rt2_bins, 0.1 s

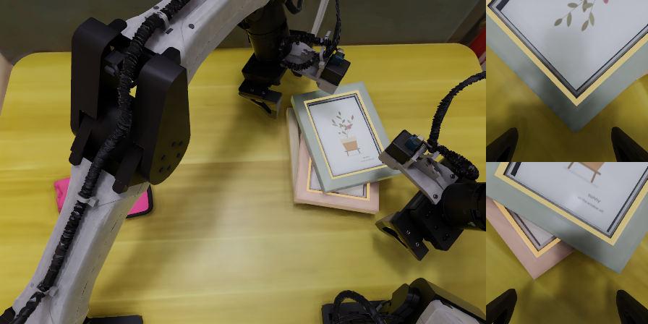R 168 -262 48, 28 26 -93, 65 -76 -2, 94. L 376 -105 44, -20 -30 -93, -84 54 0, 94. Camera 53 -1 546, 36 -4 -93, -5 -100 3

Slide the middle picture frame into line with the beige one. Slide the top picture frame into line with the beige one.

0 128 128 122 127 129 128 0 129 128 126 126 127 128 0
